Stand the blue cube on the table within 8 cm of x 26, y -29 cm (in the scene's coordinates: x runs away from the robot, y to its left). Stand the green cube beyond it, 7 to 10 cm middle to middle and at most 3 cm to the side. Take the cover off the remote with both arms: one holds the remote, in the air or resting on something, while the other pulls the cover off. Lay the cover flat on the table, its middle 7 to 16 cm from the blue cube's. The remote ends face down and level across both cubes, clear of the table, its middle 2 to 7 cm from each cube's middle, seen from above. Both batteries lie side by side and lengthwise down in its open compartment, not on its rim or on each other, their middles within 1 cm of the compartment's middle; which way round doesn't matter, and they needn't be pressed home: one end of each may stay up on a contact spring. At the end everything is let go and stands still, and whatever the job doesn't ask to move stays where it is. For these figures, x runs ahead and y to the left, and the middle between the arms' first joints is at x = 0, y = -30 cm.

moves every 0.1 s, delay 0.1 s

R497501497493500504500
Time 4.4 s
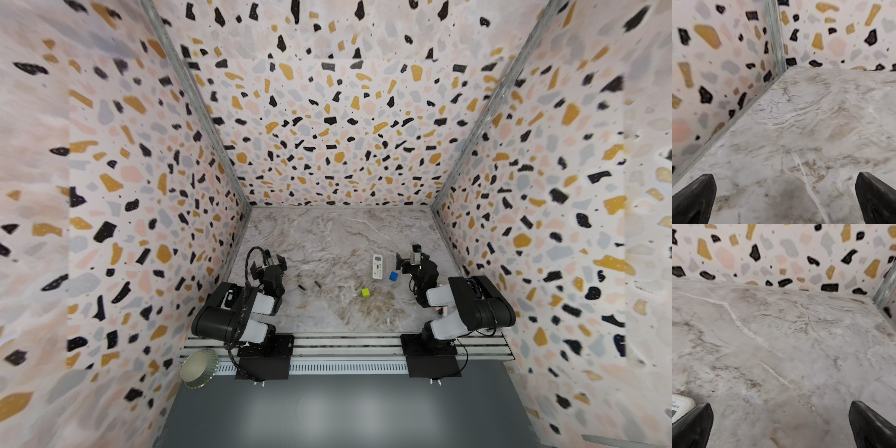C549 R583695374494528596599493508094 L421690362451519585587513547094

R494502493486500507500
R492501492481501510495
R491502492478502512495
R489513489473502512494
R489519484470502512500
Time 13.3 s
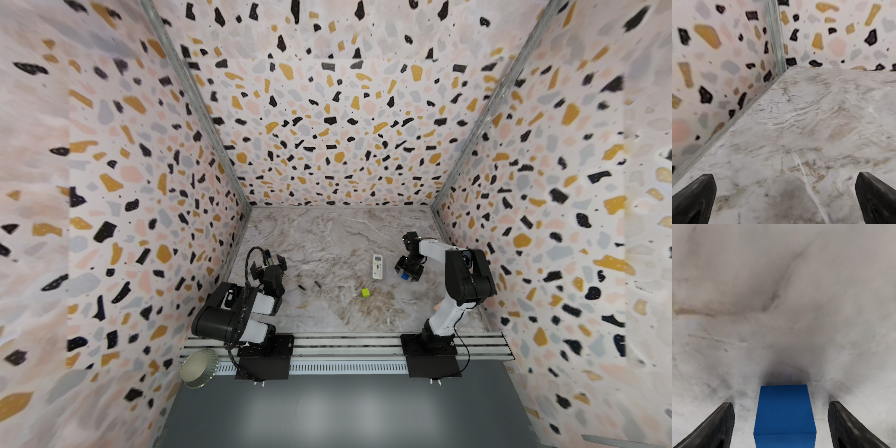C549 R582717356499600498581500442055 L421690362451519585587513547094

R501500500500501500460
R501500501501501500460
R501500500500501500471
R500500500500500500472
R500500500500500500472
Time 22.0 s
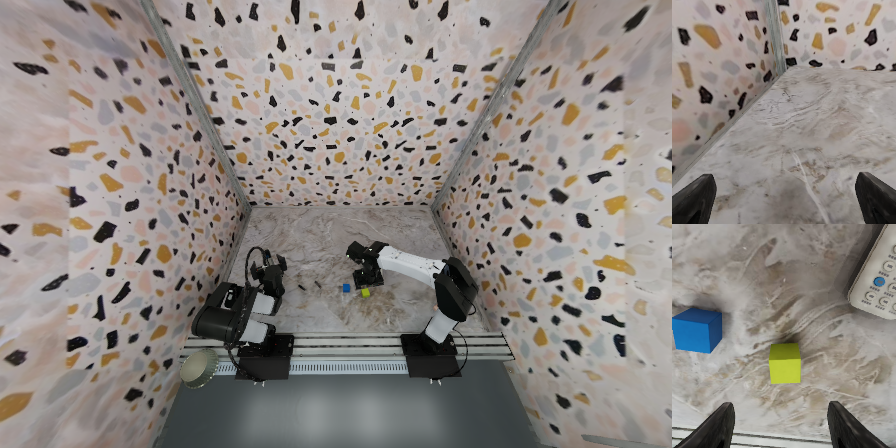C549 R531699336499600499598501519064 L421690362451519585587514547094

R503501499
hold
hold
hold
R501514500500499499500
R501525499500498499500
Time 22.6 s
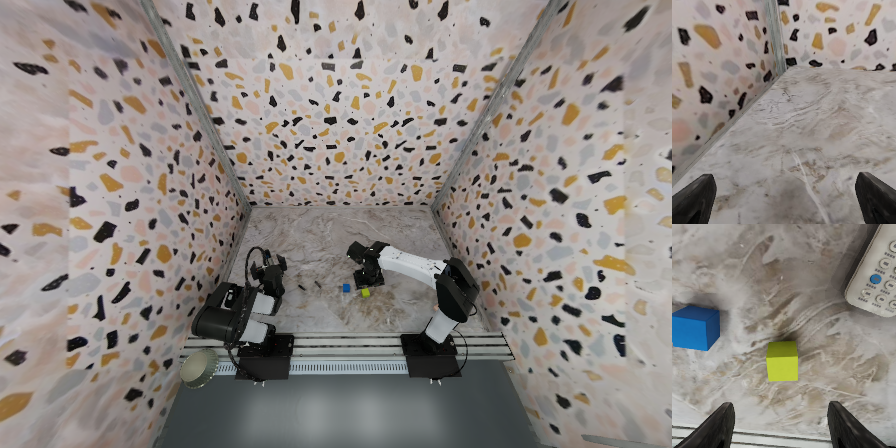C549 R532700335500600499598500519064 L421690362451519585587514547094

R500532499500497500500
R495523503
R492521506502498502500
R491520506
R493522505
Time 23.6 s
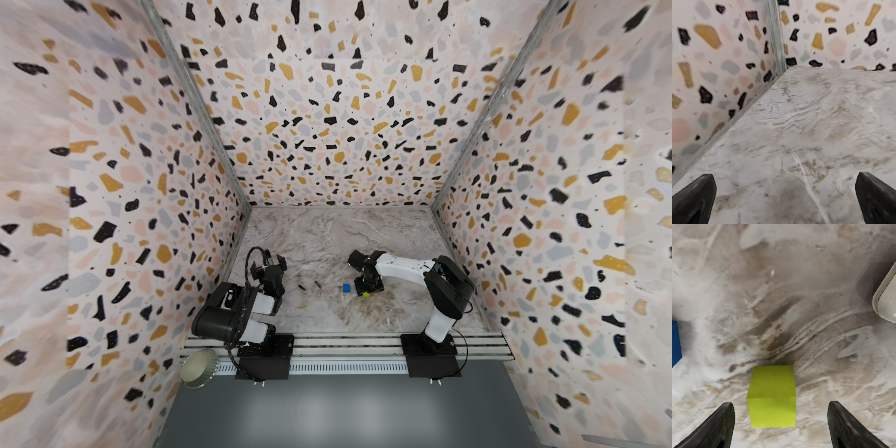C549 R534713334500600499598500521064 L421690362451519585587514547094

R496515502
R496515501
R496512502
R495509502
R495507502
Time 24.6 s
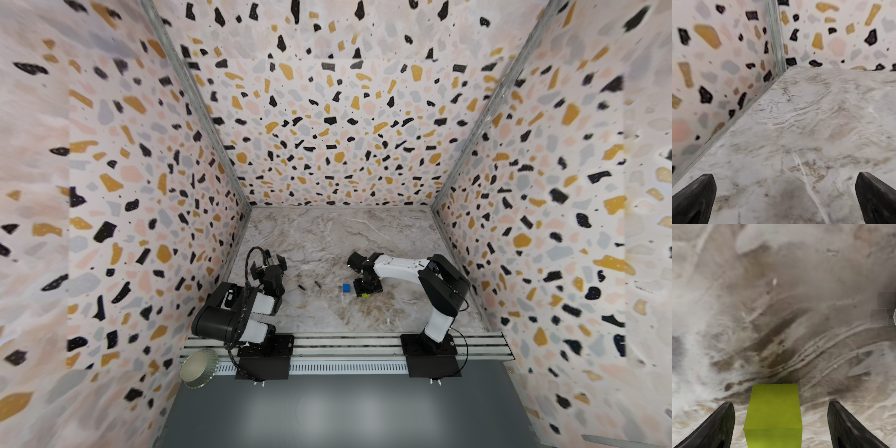C549 R533717334500600499598500522064 L421690362451519585587514547094

hold
hold
hold
hold
hold
R500500500500500500460
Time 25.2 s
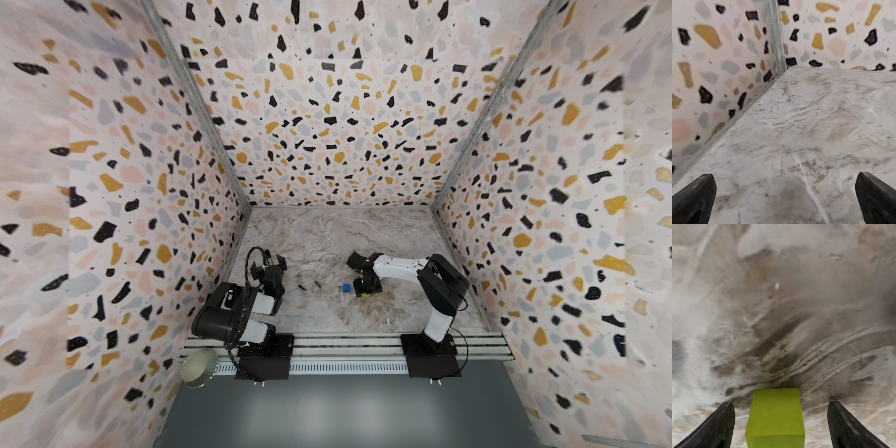C549 R533717335500600499598500522055 L421690362451519585587514547094

R500500500500500500460
R500500500500500500460
R500500500500500500471
R500500500500500500472
R500500500500500500472
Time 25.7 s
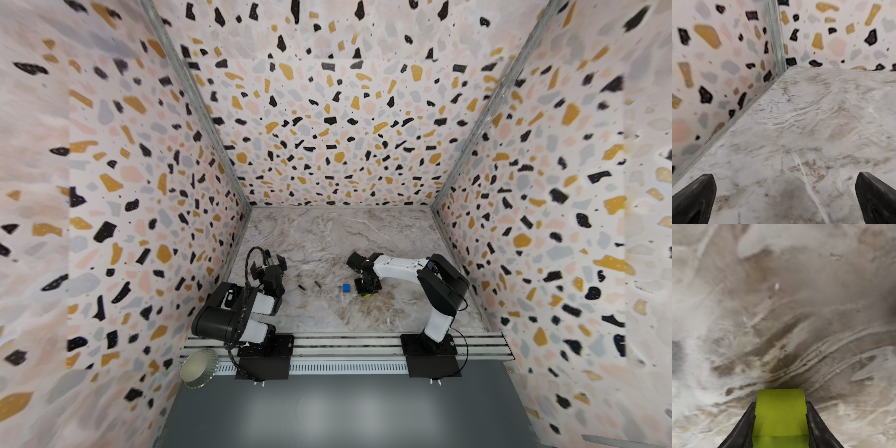C549 R533717335500600499598500522029 L421690362451519585587514547094

R500484500
R500469500
R491458512500502500490
R482451523501505501490
R477463531501507501490
R479484530498509499490
R484500529496511496490
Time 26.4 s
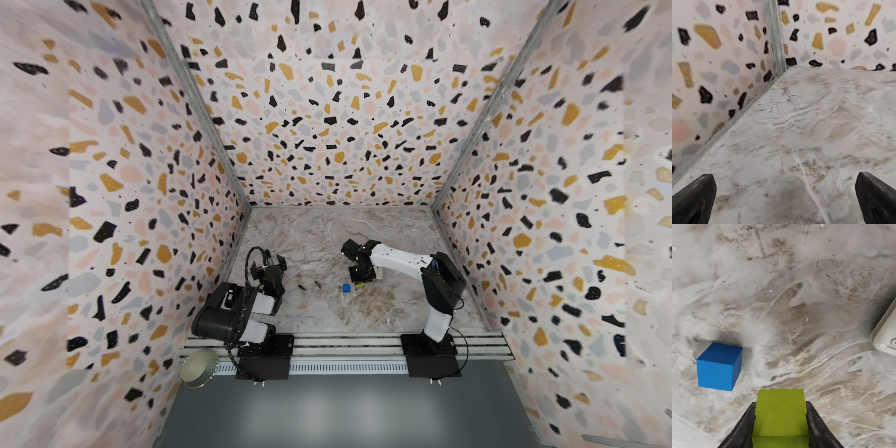C549 R523703345497600502598503518029 L421690362451519585587514547094

R491501518496509496490
R487497522498509498490
R484495525499509500490
R480497532500510500490
R486499523499508500490
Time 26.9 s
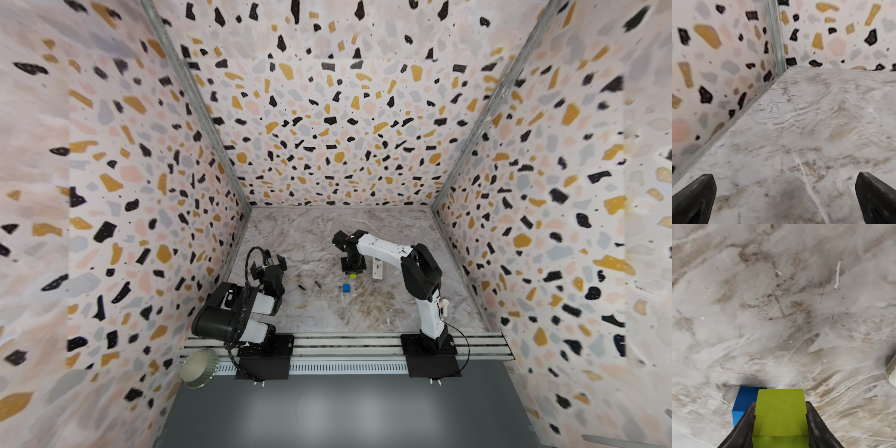C549 R515706356499600500600501509029 L421690362451519585587514547094

R494507512499506499490
R500512504498505499490
R500515503499504499490
R500516504499503499490
R499514505
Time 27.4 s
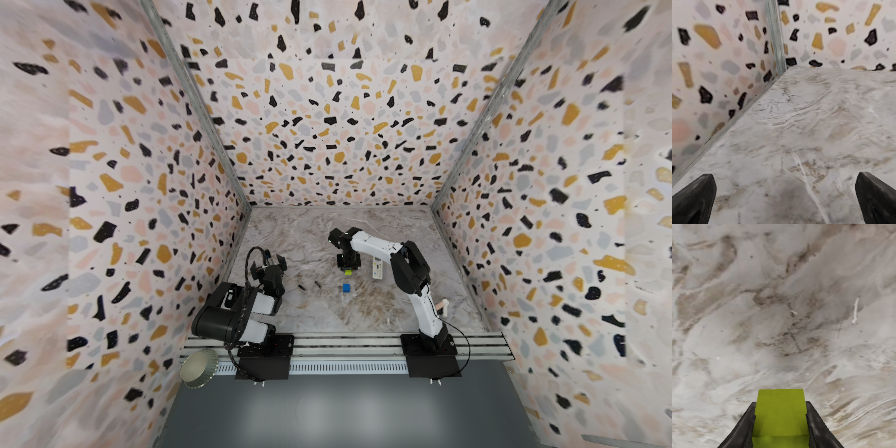C549 R513711358501600498600499505029 L421690362451519585587514547094

R500512503
R501511503
R502510502
R501511502
R502511502
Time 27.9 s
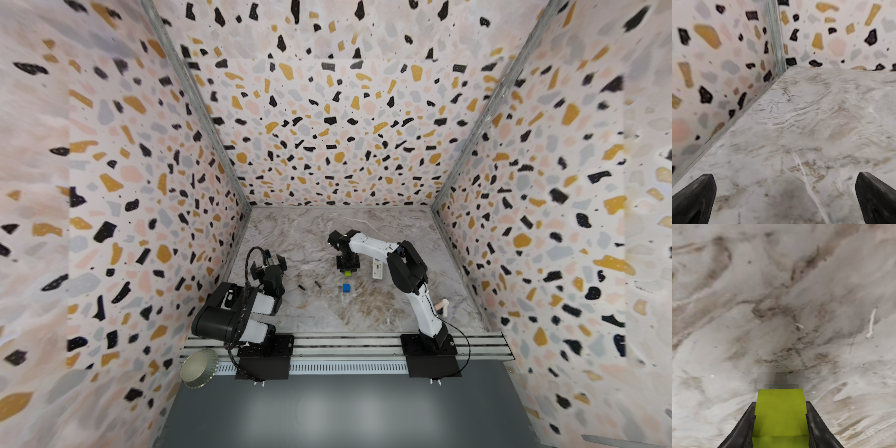C549 R513715359501600498600499504029 L421690362451519585587514547094

R502510502
R502507502
R502504502
R502502501
R502502501
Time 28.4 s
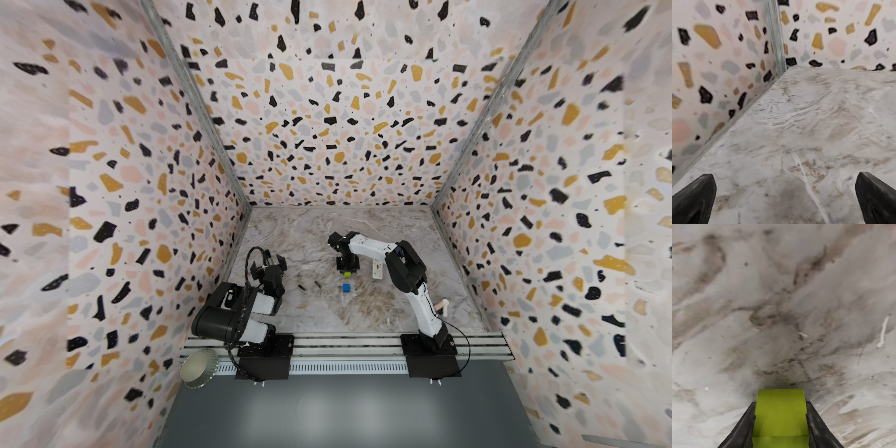C549 R513717359501600498600499504029 L421690362451519585587514547094

R502502501
R502501501
R502501500
R502501500
R502501500
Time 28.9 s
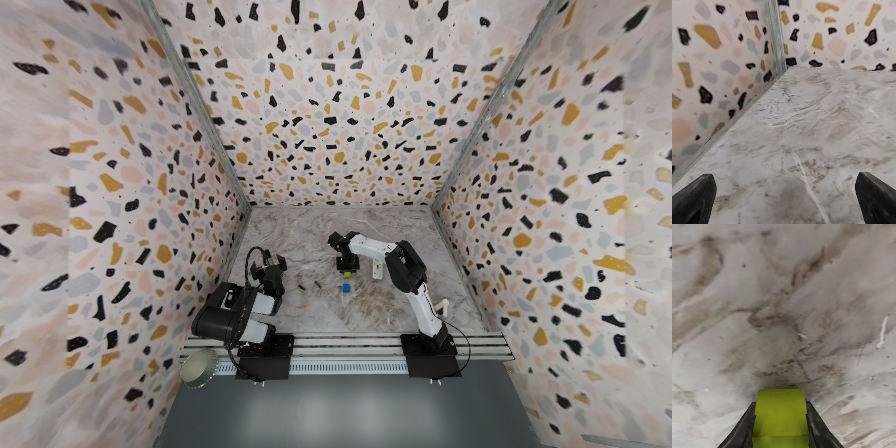C549 R513717359501600498600500503029 L421690362451519585587514547094

R502501500
R502501500
R502501500
R502501500
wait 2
R501501499500500500524
R501501500500500500524
R501501500500500500521
R497498500
R496498500
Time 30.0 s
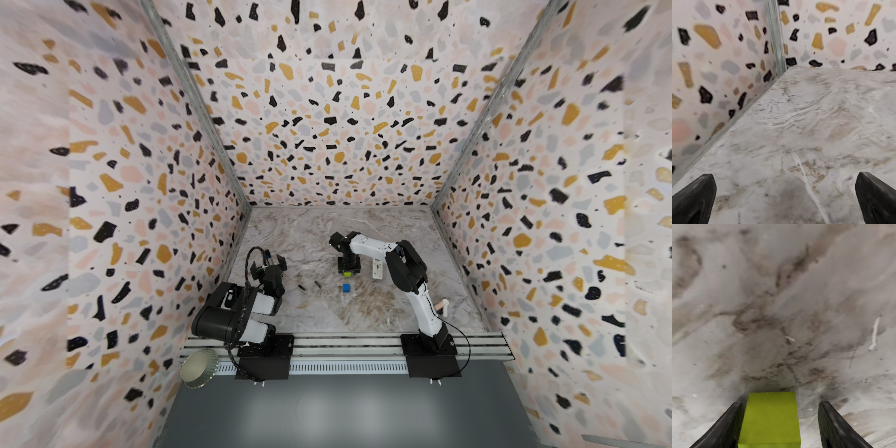C549 R514717359501600497600499502052 L421690362451519585587514547094

R496498500
R496484500
R497470500
R503455502501500501500
R508443503501501501500
R522448504501503502510
R535454505501505502510
R544464505501506502506
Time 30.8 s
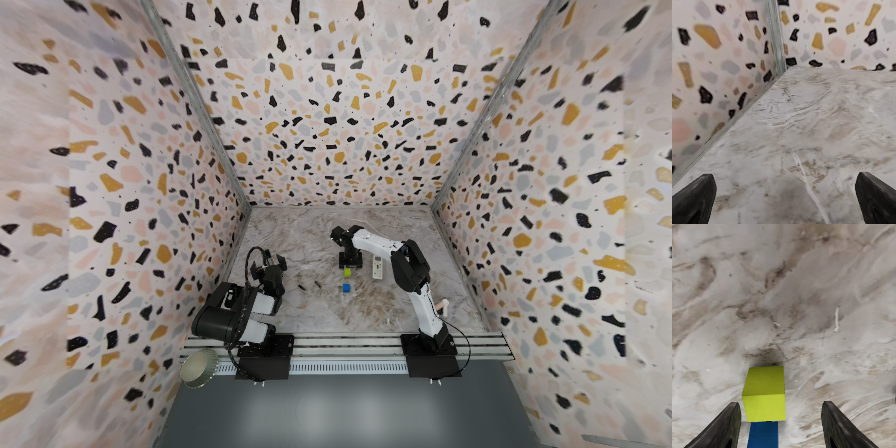C549 R519706362501600498600499498061 L421690362451519585587514547094

R546474502500505501509
R544479501500504501508
R539480502501503501500
R528481502
R523481502502500502508
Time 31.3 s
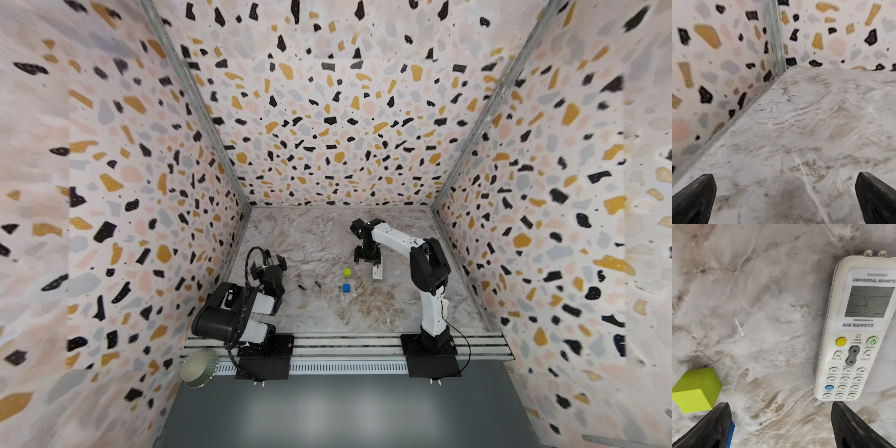C549 R538702364502600497599498487071 L421690362451519585587514547094

R519483501502500502508
R518483501502500502505
R516483502502500502500
R513483501502499503500
R510484500502499503500
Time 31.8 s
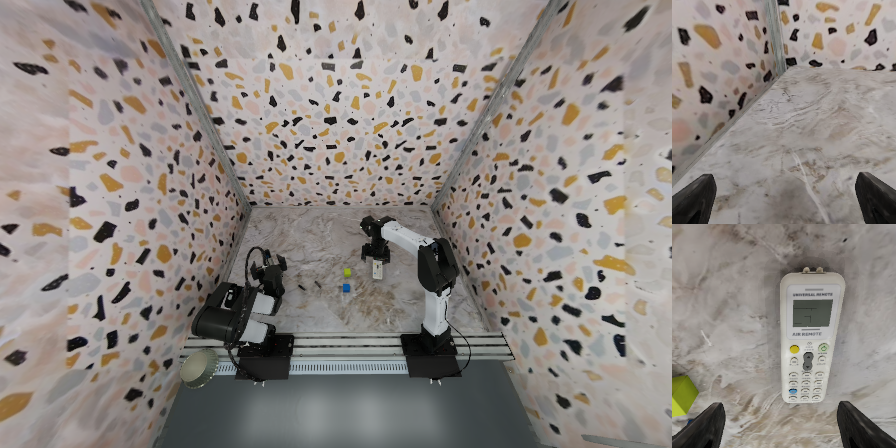C549 R545701366502600497599498484077 L421690362451519585587514547094

R509485499502499502500
R507485499502499502500
R507485499502499502500
R508485499502499502500
R505485499502499502500
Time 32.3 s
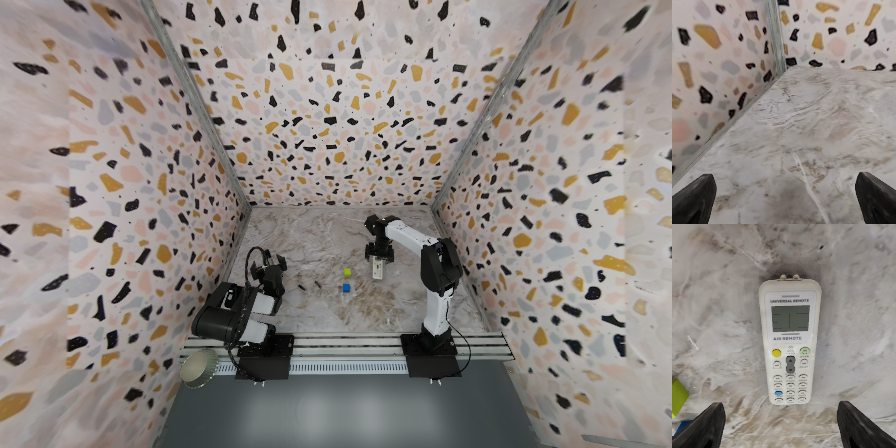C549 R548701366502600497598497483077 L421690362451519585587514547094

R502485499502498502500
R500486498502498502500
R499486498502498502500
R499486498502498502500
R499486498502498502500
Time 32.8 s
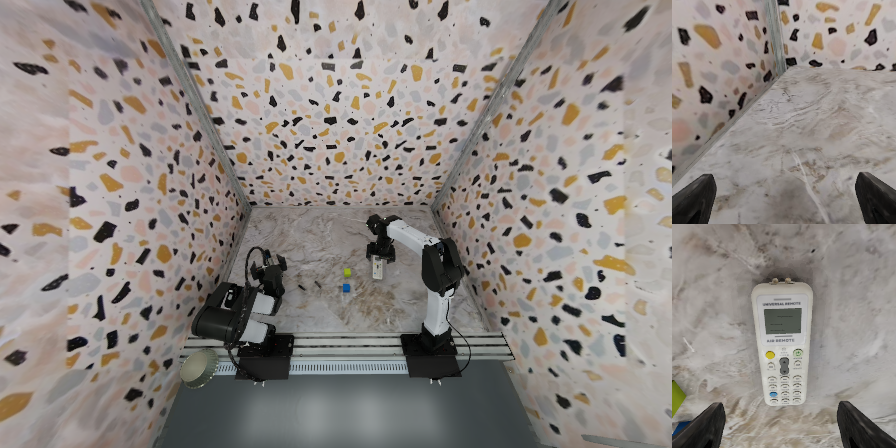C549 R549700367502600497598498483077 L421690362451519585587514547094

R500487498502499502500
R499491498
R499497499
hold
hold
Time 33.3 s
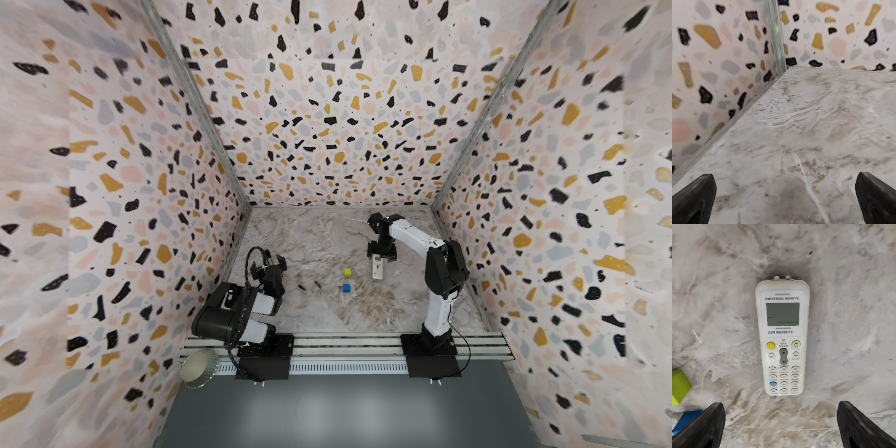C549 R549697366501600499599499484077 L421690362451519585587514547094

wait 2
R499515497
R500528493
R500536491
R498533496
R495525504504500502500
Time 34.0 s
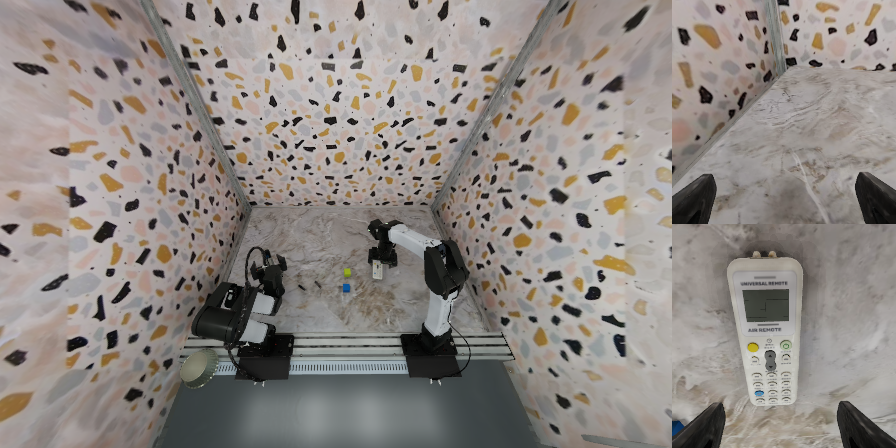C549 R552707361503600495599496484077 L421690362451519585587514547094

R494521506504501503500
R495519505503501502500
R496519503
R496516502
R496516502
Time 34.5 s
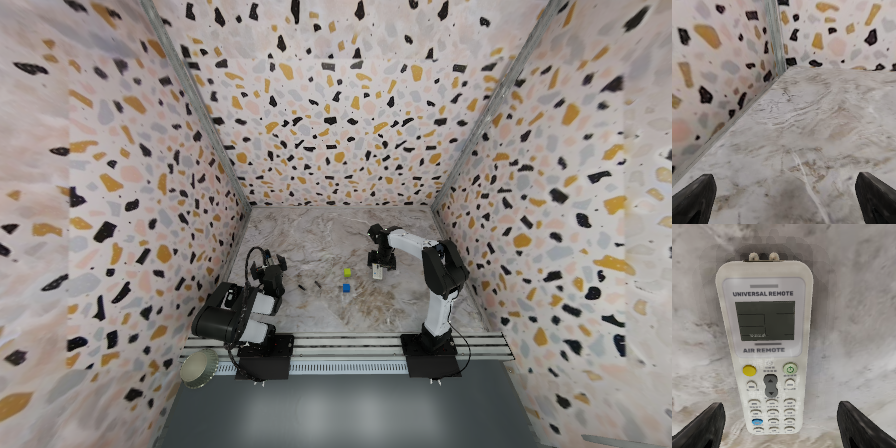C549 R551711362501600499599499484077 L421690362451519585587514547094

R497518501
R498520499
R498521498
R498518499
R498514500
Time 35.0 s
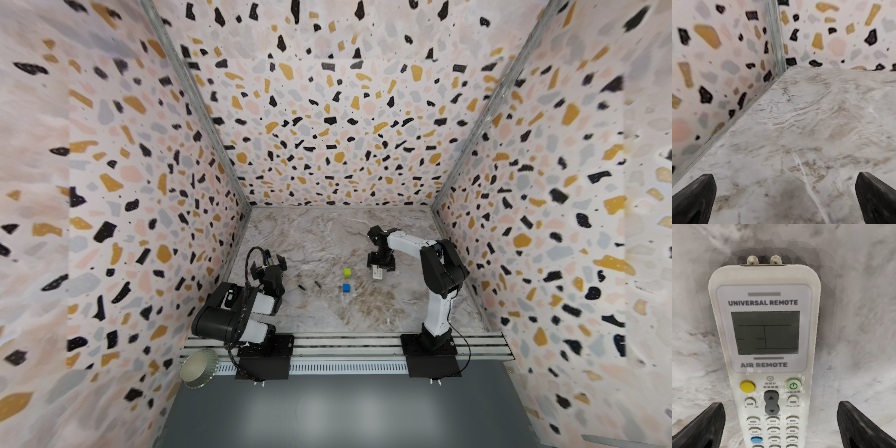C549 R551714363501600499599499484077 L421690362451519585587514547094

R498512499
R498511499
R498511498
R498511498
R499509497
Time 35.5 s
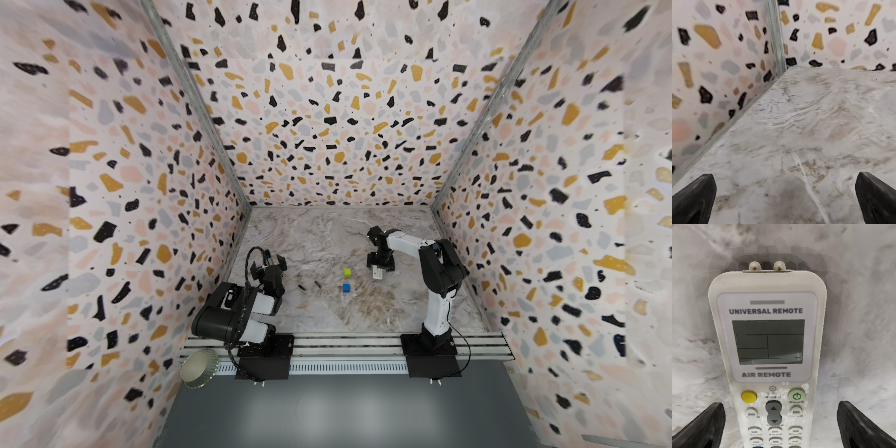C549 R551715363501600499599499484077 L421690362451519585587514547094

R499505498
R498502499
hold
hold
hold
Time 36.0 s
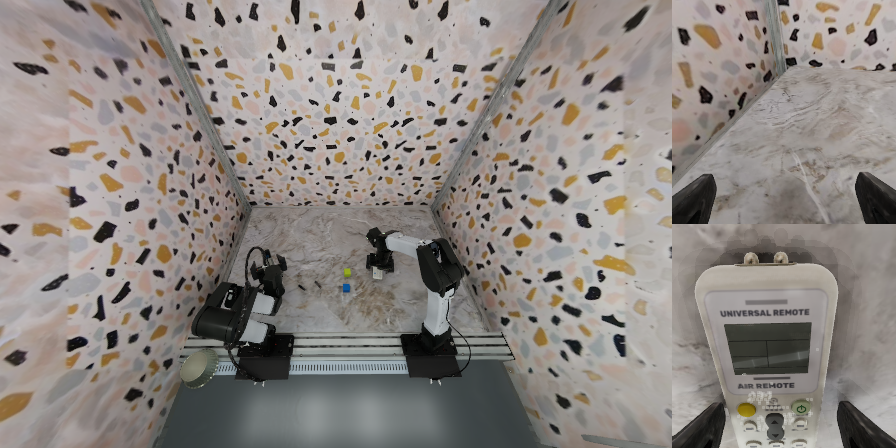C549 R550717363501600498599499483077 L421690362451519585587514547094

hold
hold
R501500500500500500460
R501500500500500500460
R501500500500500500460
R501500500500500500460
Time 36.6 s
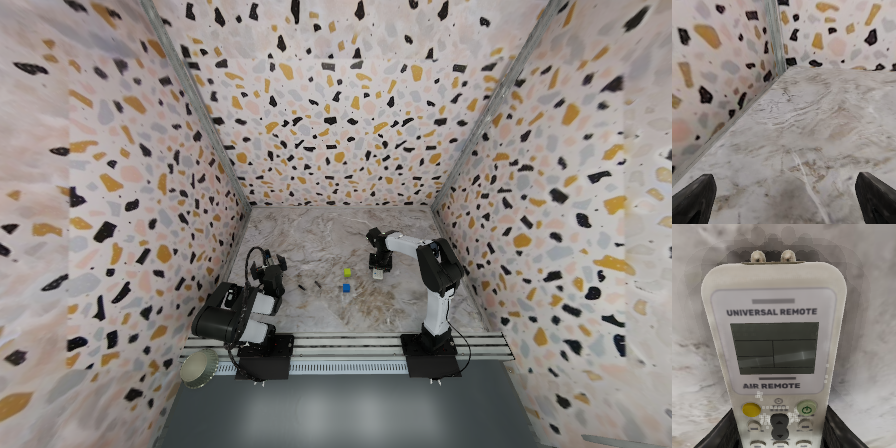C549 R550717363500600498599499483048 L421690362451519585587514547094

R501500500500500500460
R501500500500500500460
R500485500501498500490 L509499500497505496500
R499470500502497501490 L517498500494509491500
R498465500502497501490 L519496500494510490500
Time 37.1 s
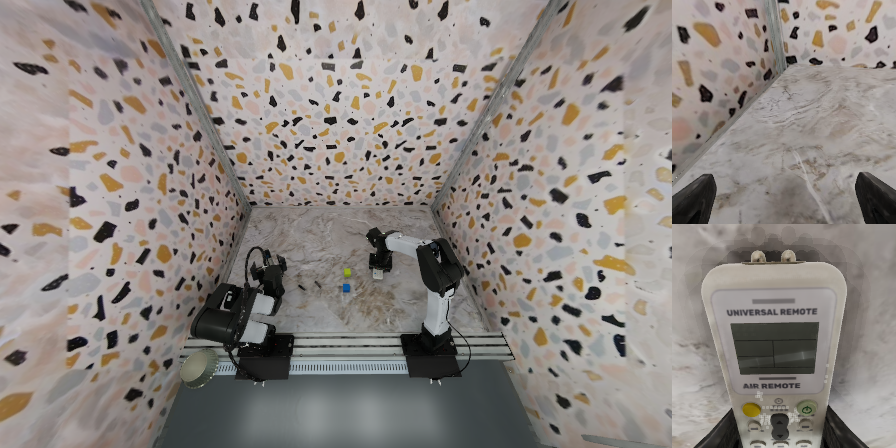C549 R551716362501600497599499483048 L422688361454521586589511545094

R491455502508492504490 L526499502490513487500
R484451503513486506490 L530509500484516485500
R479456502517481508490 L534511499481517483495
R478464501518479508490 L536510497481517481495
R479476500518478507490 L537512496479516480495
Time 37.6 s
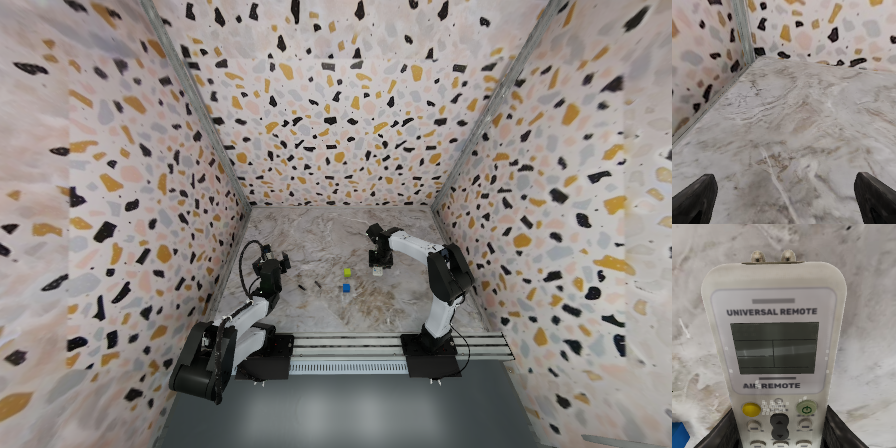C549 R546704361495600508600505498048 L431684363472535589595499531090

R477481503519478508490 L537512494478515479500
R475481507521477509490 L537508493478514478500
R473478510523478510490 L536505492479512477500
R471475513525478510490 L535504492479511477500
R469474513526478510490 L534505491478510477500
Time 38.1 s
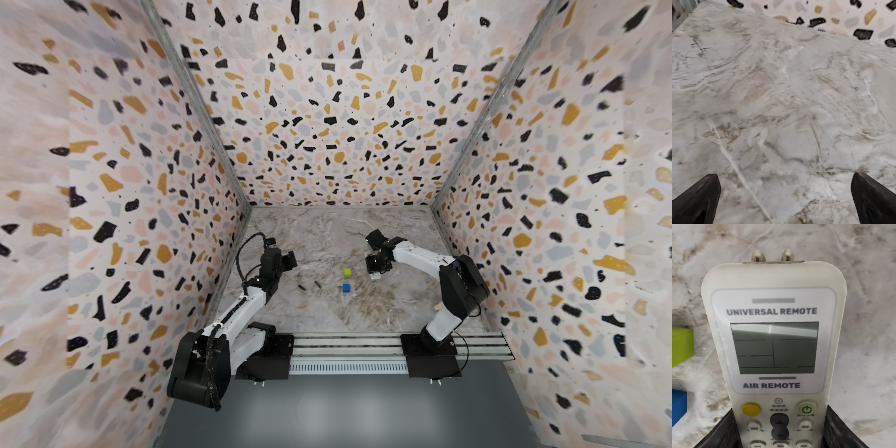C549 R540703357485597521597509524048 L443684363498558582596480517089

R469474513526478510490 L534505491477509477495
R469473514527478510490 L533502491477507477495
R469471514527479510490 L532500491477506478500
R467469514528479510490 L532500490477505478500
R466467514529479511490 L531499489476504478500
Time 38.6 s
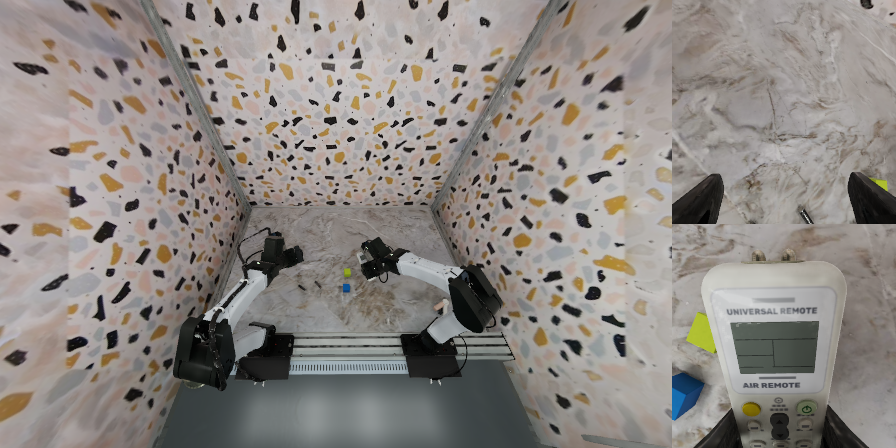C549 R533701355471588536585507552048 L456684363523575562589458517084

R466467514530479511490 L530499489476503478500
R466465514531480511490 L530497489475502478500
R465463515531480511490 L530497489475501479500
R464460515532481512490 L530496488474501479494
R464458515533481512490 L530495487474500479494
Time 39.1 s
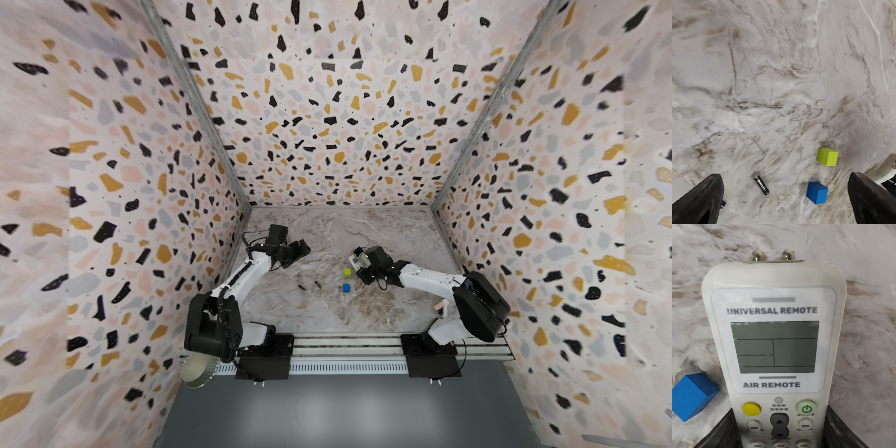C549 R526701354458578546571497570048 L465683363540581543579445528082

R463457513533481513490 L530495486473500479500
R463455513534482513490 L530494486473499480500
R463452512535482514490 L530493486472499480500
R463452511535483514490 L530493486472499480500
R463452511535484514490 L531492485471498481500
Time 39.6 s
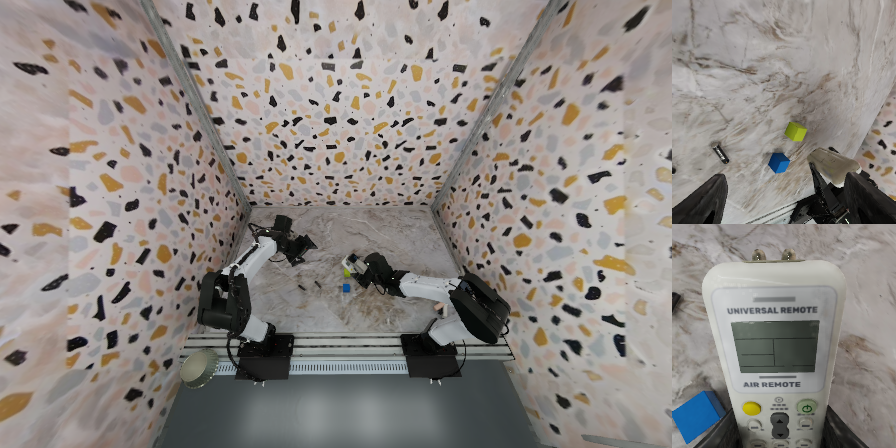C549 R518698353443562554555480581048 L474682363557579523566440546079

R463453510535484513490 L531492484470498481500
R470457510528488512490 L524492485477499485500
R473456509527490513490 L521492485478499486495
R474455508526491513490 L520492485479498487495
R475458505526491513490 L520491487479499488500
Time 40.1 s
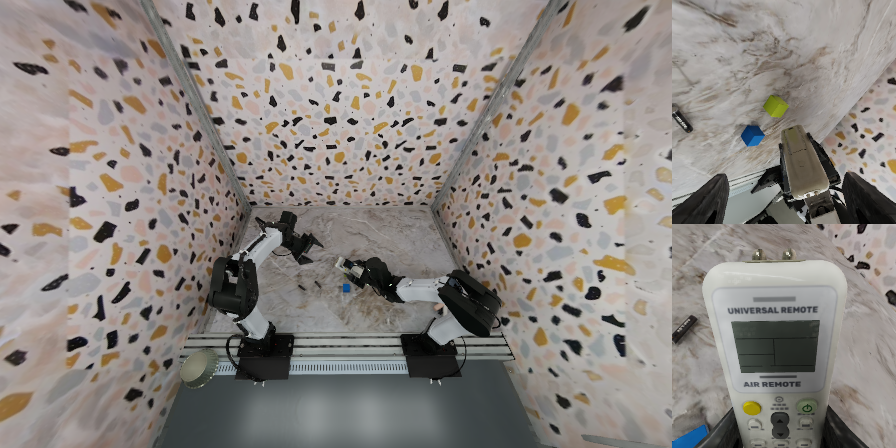C549 R510695354432545557543462582048 L482681363569572507554443562075

R479460505521493512490 L516492488482499490500
R484461506517495511490 L514492488483499491500
R487461506514497511490 L514493488484499491500
R489465506511498510490 L515493488483499491500
R490468505510498510490 L516493488483499490500
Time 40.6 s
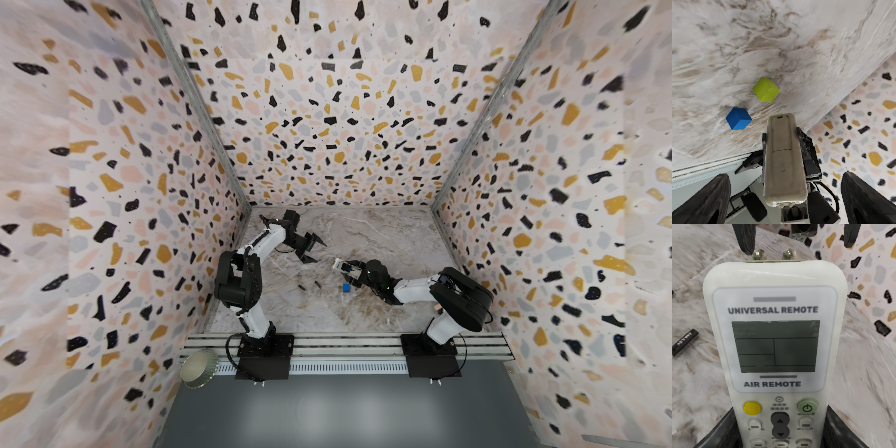C549 R508693354428538558541455580048 L486680362574568500549447569075

R490469505509498509490 L515493488483499491500
R491471504508499508490 L512493489486500492500
R493476504507499507490 L509493490488500494500
R494479504506500506490 L506493490490500495500
R496483504504500505490 L505494489491500495500
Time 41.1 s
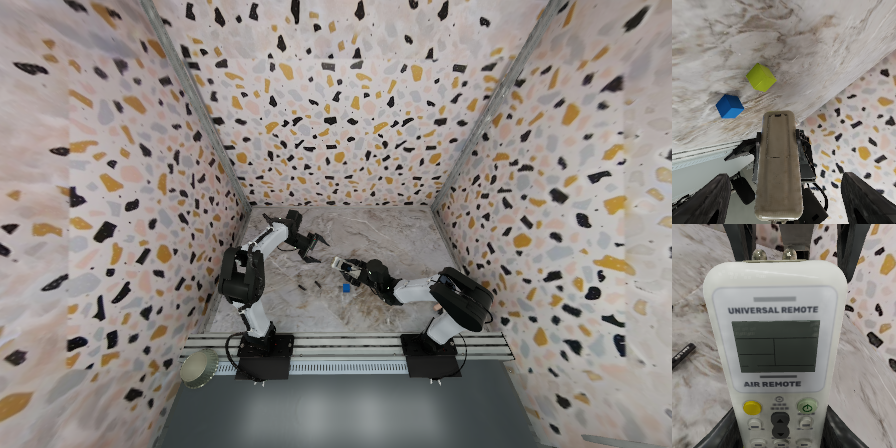C549 R506689354426532559542453578048 L488680362576565496546450573075

R497488503503500503490 L505495490492501496500
R498492502 L505495490492501496500
R499495501 L504496492493501497500
R500497501 L503498493495500498500
L502499496497500499500
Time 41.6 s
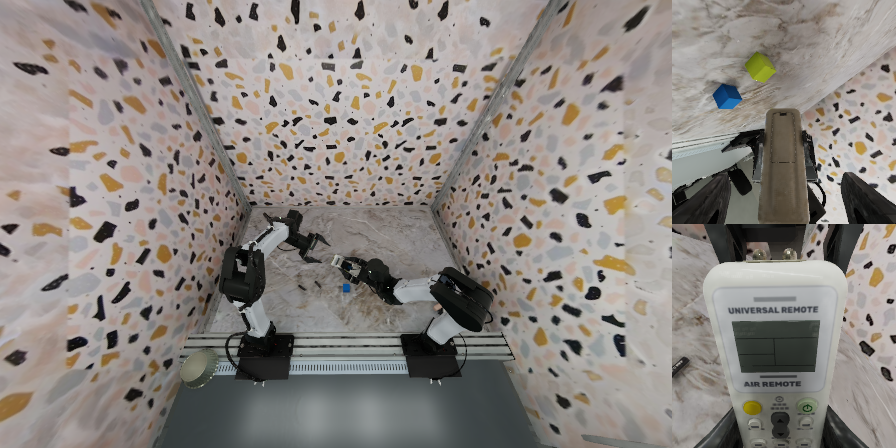C549 R506686355425528560543453577048 L489679360578562492545452576075

L501500498
hold
hold
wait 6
L508499494
L516498488501500500500
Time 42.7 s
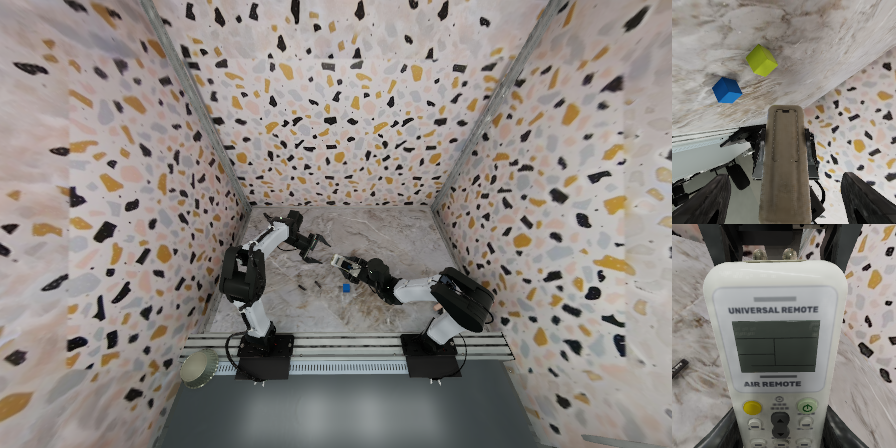C549 R505686355425528560543452577048 L491679359579561491545454577075

L522497484
L521493485503499500500
L515489493505497500500
L511491497506497500500
L508494499505497501500
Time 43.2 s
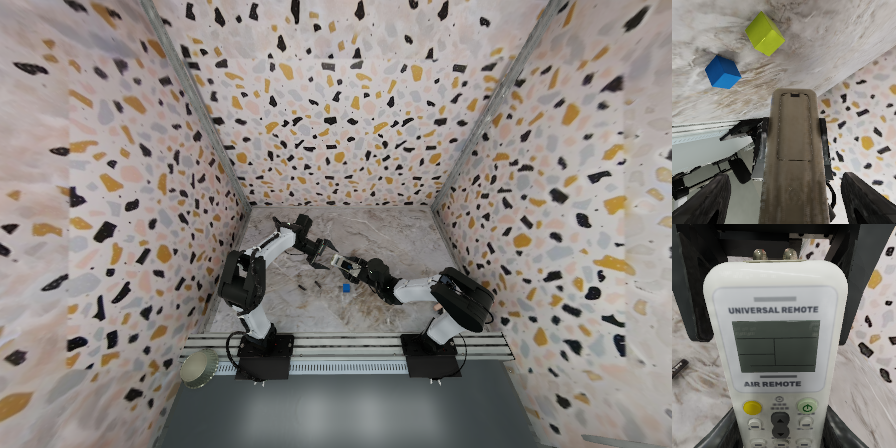C549 R505686355425528559543452577048 L498678353579560488545455577075

L507496499505497501500
L504496500505497501500
L503495500505497501500
L503495500505497502500
L505495499505498502500
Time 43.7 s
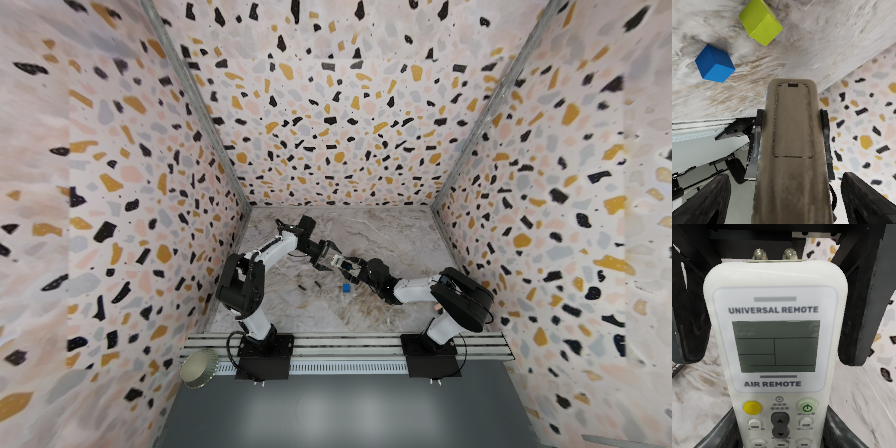C549 R505686355425528559543452577048 L502678351580560489544455577075

L505495498505498502500
L502496501505498501500
L499496503505498501500
L497496504506498501500
L497496504506498501500
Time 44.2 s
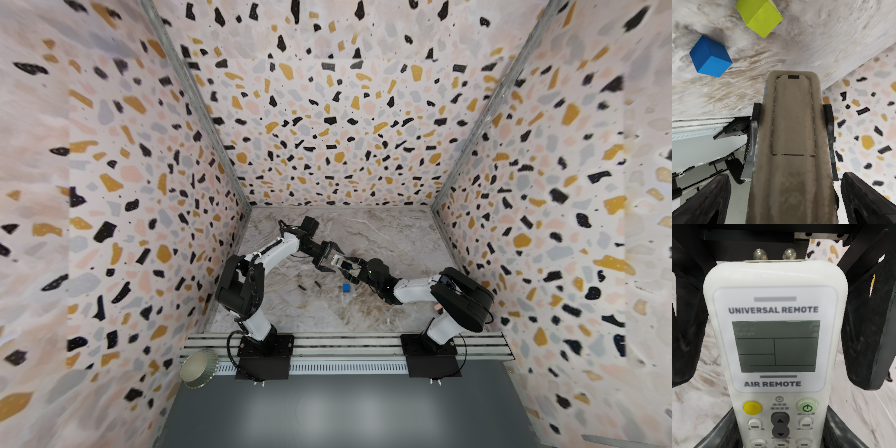C549 R505686355425528559543452577048 L504678350579560489545455578075

L497496504506498501500
L497496503505498501500
L498496503505499501500
L498498503503499501500
L499501502
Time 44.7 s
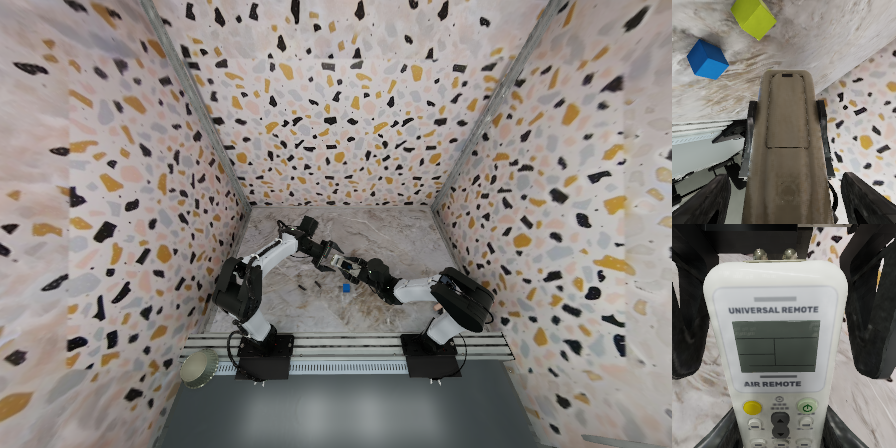C549 R505686355425528559543452577048 L503676350579561492544452576075

hold
hold
hold
hold
L500500500500500500460
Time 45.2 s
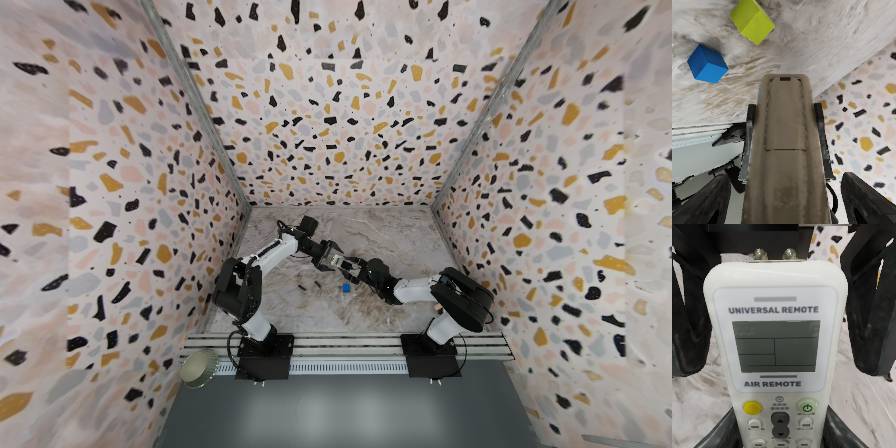C549 R505686355425528559543452577048 L503677351579561493544452576075

L500500500500500500460
L500500500500500500460
L500500500500500500460
L500500500500500500460
L500500500500500500460
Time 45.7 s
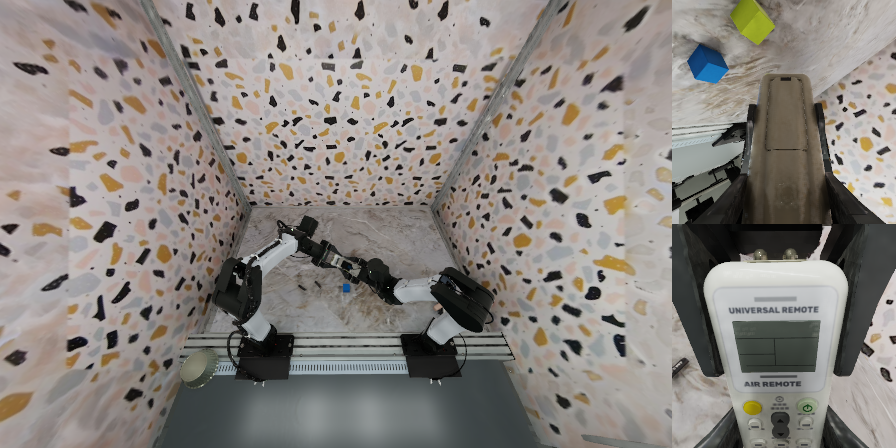C549 R505686355425528559543452577048 L503677351579561493544452576048

R500500500500500500528
R500500500500500500528
R500500500500500500525
hold
hold
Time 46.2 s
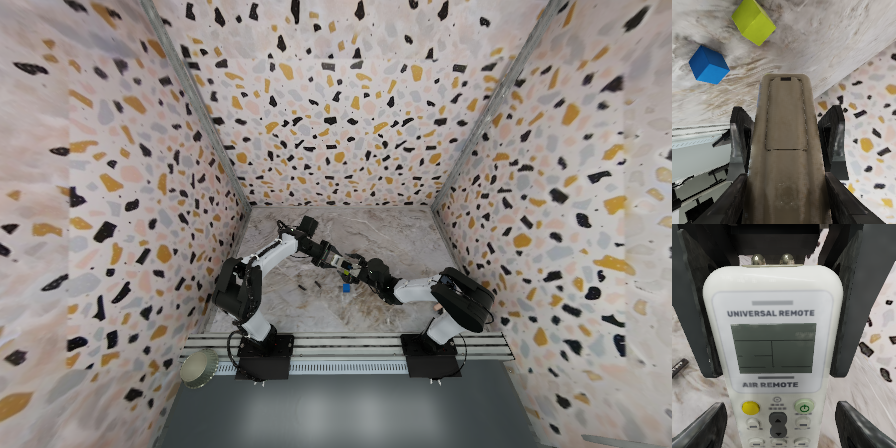C549 R505686355425528559543452577075 L503677351578562493544452576048

hold
R512497491498501500500
R523493482
R526495480497501499500
R528507483487504496500 L493496505503502503490
R527520490478506493500 L485494511506504507490
R526527496471509492492 L488497509511507513490
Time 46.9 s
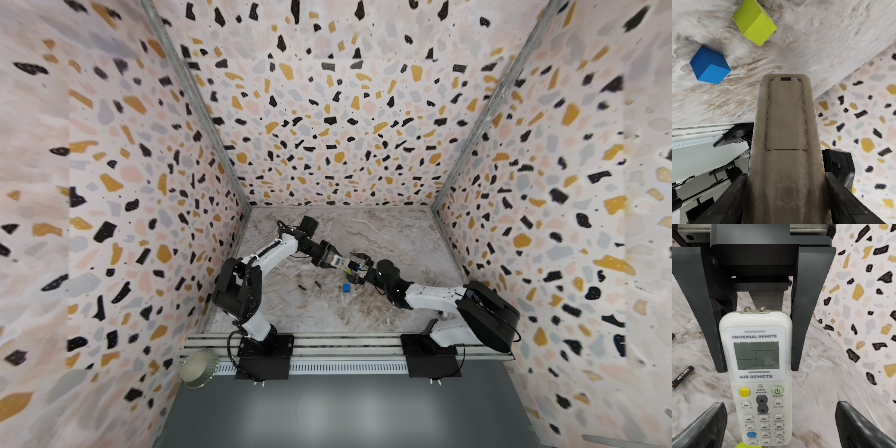C549 R513677350425528560546457577074 L501675352577564494547451573048

R521527501469511492492 L493503506515508517490
R516525504468512493491 L498514497515509521490
R516525504468513493495 L500518493516510523490
R518526504468514493493 L501514495518510522490
R518525504469515492500 L500509499521509521490
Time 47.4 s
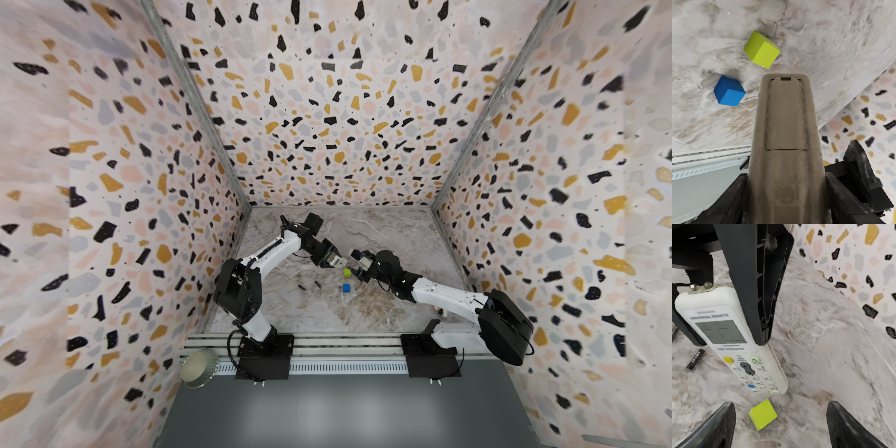C549 R516677353433546558554477581061 L502679350562579498564452560048

R518527504469516492494 L500505502523508520490
R518529503469517491500 L500503502525508520490
R520530502469518491493 L499503503526508519490
R521528502470518491495 L499505504526508519490
R522526503471519491493 L498508505526507519490
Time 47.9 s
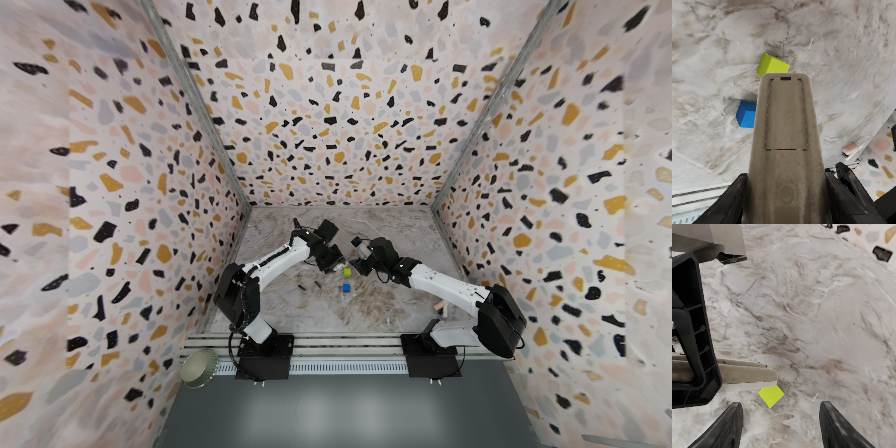C549 R519677357444565552567498574051 L504682346543590512581456539048

R522525503471520490500 L499508506526507519490
R521525501472520490494 L500506507527507518490
R522525500472521489500 L501503508528507517490
R524525499472521489493 L501502509530506516490
R524524499473522489495 L501501510530506515490
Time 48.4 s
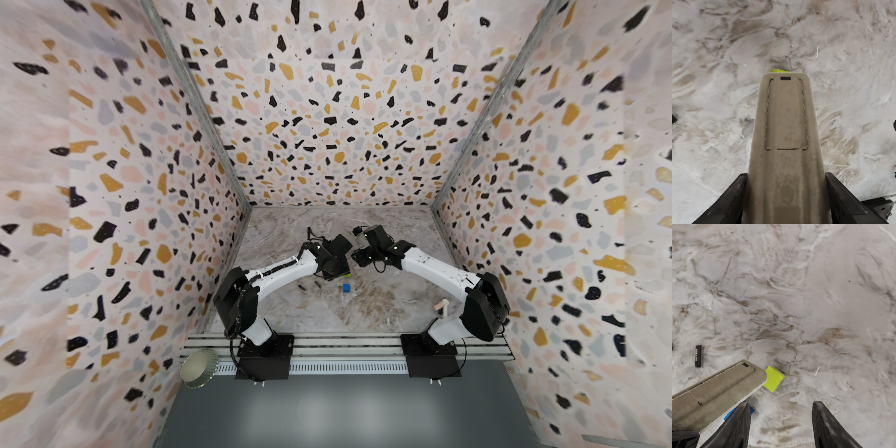C549 R522678362459581541582514555040 L506687342525591533594469515048

R525523498473522488493 L502500511531505515490
R525523497473522487500 L502498512532505514490
R525522496474522487494 L503496512533504513490
R526522495474522486500 L503495512533503513490
R527522493474523485494 L504493512534502512490
